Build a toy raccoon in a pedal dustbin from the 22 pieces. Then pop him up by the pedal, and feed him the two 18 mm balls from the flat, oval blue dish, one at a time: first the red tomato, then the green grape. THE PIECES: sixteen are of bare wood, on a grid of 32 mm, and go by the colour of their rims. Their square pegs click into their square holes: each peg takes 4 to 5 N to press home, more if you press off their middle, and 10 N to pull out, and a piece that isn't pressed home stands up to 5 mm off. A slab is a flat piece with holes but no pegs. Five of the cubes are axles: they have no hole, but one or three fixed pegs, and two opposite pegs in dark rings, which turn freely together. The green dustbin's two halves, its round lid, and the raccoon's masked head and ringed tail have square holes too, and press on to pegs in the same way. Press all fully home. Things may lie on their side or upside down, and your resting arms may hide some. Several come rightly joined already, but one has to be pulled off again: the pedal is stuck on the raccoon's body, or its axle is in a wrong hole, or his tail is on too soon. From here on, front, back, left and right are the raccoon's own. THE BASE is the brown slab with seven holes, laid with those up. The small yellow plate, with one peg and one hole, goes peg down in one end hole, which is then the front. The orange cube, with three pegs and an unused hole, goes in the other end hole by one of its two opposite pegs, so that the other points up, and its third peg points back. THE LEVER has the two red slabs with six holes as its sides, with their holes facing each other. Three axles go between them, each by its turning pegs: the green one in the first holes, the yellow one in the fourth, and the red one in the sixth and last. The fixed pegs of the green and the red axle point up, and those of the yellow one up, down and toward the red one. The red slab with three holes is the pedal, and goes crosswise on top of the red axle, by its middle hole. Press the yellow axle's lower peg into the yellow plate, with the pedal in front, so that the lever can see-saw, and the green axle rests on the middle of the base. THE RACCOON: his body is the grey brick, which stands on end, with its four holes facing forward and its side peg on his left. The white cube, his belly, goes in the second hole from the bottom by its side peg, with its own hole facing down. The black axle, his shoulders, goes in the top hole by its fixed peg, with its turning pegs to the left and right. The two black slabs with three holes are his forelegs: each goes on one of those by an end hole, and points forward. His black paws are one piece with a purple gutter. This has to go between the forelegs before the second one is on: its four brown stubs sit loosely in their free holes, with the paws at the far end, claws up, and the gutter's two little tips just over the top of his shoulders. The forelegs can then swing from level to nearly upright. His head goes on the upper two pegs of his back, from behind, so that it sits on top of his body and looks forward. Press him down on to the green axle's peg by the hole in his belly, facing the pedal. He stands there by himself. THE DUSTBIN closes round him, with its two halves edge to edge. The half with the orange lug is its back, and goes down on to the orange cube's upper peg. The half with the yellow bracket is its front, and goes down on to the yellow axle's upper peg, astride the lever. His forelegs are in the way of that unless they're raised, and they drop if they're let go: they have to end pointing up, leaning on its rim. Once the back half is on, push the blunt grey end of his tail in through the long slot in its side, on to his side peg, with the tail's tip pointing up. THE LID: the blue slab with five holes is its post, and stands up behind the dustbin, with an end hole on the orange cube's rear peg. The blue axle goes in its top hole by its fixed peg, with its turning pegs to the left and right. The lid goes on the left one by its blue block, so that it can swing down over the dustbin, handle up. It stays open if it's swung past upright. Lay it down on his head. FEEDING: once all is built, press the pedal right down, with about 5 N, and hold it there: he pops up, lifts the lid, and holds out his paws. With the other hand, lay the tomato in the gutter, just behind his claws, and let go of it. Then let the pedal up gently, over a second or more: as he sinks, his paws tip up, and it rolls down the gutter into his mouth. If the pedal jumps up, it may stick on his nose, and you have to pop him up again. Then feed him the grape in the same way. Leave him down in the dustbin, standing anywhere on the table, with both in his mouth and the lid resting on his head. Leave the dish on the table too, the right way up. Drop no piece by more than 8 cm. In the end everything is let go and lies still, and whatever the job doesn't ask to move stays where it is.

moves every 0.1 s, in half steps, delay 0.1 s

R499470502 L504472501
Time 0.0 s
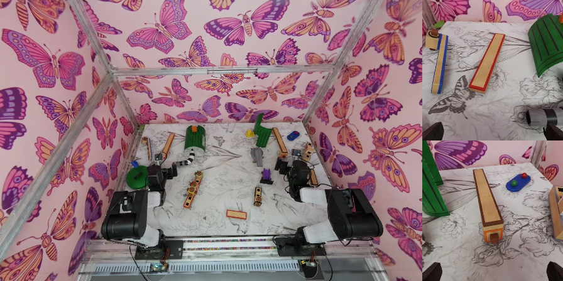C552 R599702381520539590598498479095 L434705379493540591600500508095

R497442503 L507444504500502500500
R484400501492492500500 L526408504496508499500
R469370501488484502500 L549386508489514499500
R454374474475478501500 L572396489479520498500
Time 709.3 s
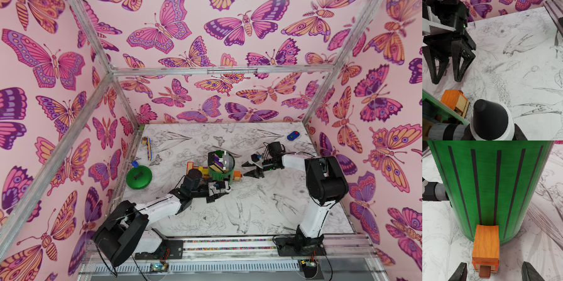C552 R537706366407538499497497600050 L516693335591537518510522403031

R500496487494498502500
R501498489494498502500
R501498489494498502500
R501498489494498502500
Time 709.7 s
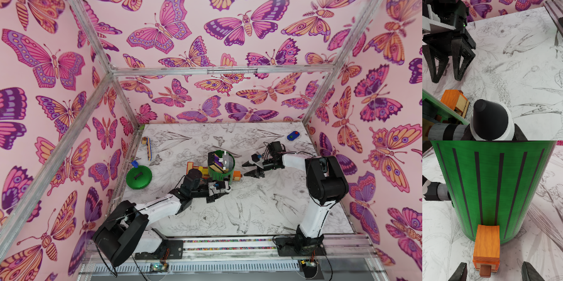C552 R537705366407538498496497600050 L516693335591537518510522403031

R501498491494500502500
R500498494
R500498494
R501498491494500502500
R501498491494500502500
R501498491494500502500
R501498491494500502500
R501498491494500502500
R501498491494500502500
R500498492494500500500
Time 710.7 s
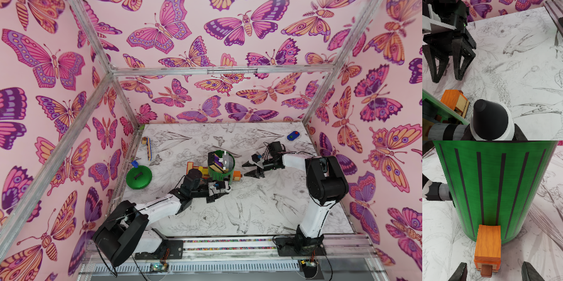C552 R537705365407537498496497600050 L516693335591537518510522403031

R500500492
R500500494
R501500496
R499500496
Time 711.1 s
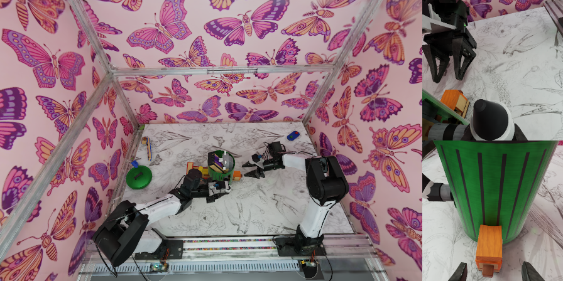C552 R537705365407537497496498600050 L516693335591537518510522403031

hold
hold
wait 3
R496494507492504494460
R494488521485508486460
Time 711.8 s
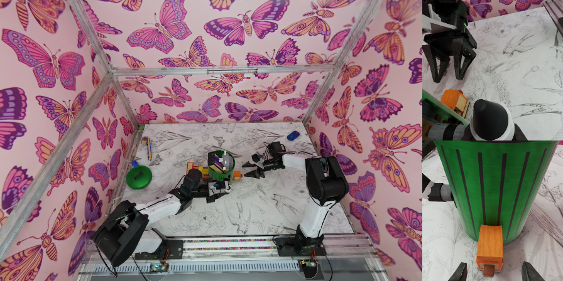C552 R537705365407537497496499600040 L516693335591537518510522403031

R493478540480518477469
R495474554477524467490
R497472551472530463500
R501468550469534461500
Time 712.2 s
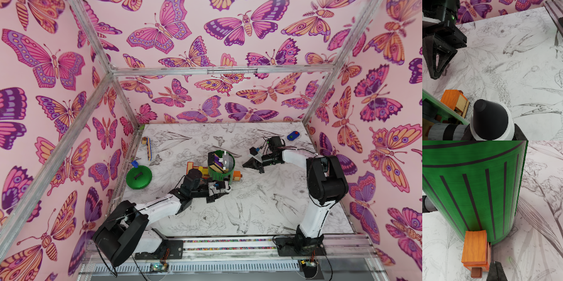C552 R537701371410544500504509600000 L516693335591537518510522403031

R506464548469540461500
R510460545471544461500
R513452542474546462500
R514444540476548463500
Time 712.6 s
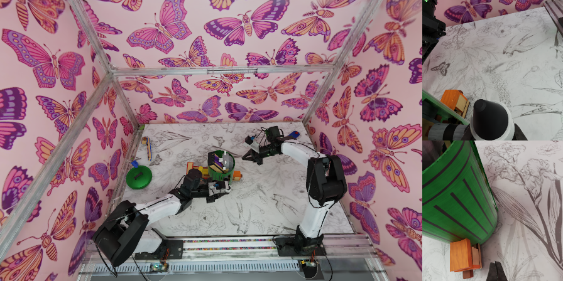C552 R537696379419559507523522595000 L516693335591537518510522403031

R517434537481550466500
R521430533484552467500
R525426526486556469500
R527422525487556472500
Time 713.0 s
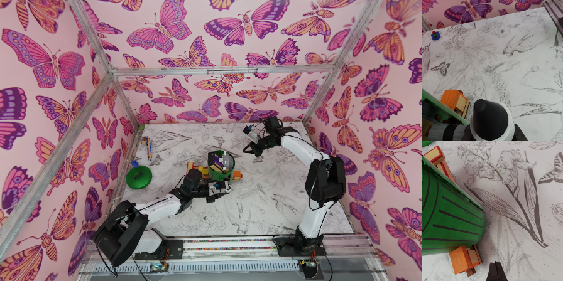C552 R538689384429569514544527586000 L516693335591537518510522403031

R531416520490558474500
R532412517493560477500
R537412512495562478500
R538410507498562480500
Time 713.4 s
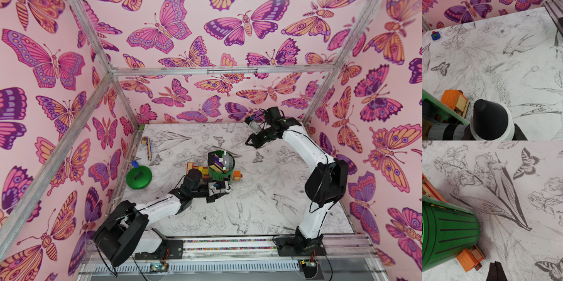C552 R541677389444579525569528566000 L516693335591537518510522403031

R538406501502562480500
R537402497507562481500
R506422479508544472500
R476442468512524465500
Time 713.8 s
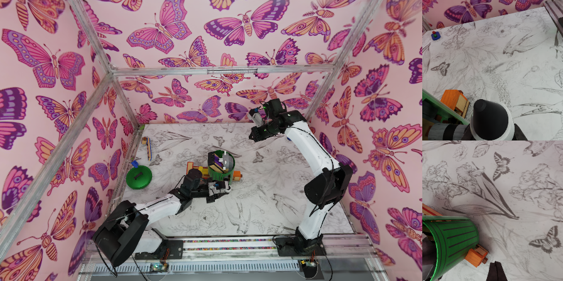C552 R543665389459584536586523545000 L516693335591537518510522403031

R470464469511512467500
R465492469510500464500
R467512474508494458500
R473516485509494462500
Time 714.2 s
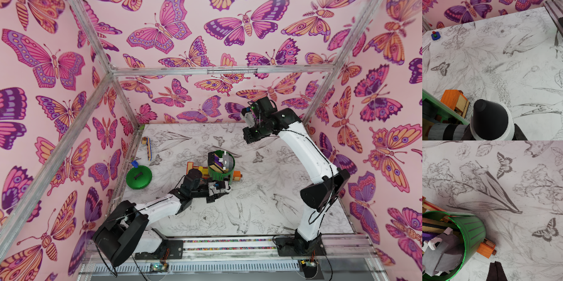C552 R535659381470587539589511545000 L516693335591537518510522403031

R460512479513486460500
R458506471517482459500
R470498484517486468500
R469496482519484467500
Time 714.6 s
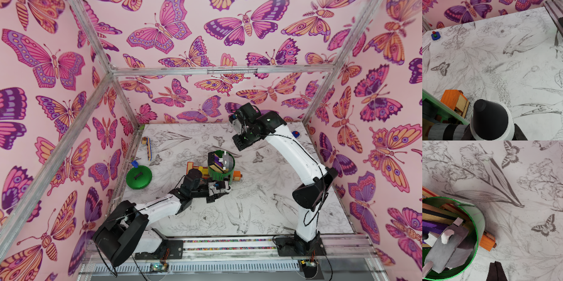C552 R526661374480591537584496554000 L516693335591537518510522403031

R471496482521484464500
R468496478522482464500
R463494474521480464500
R480496489518488471500
